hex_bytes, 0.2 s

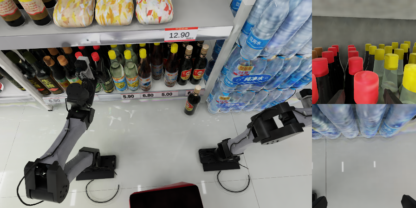R 593 699 311, -4 89 46, 100 2 5, 92. L -253 558 505, 13 -22 97, 99 0 -13, 50. Camera 787, 0 88 47, 100 0 0

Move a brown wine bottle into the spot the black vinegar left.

80080080080080080000087384A6B980380580C734
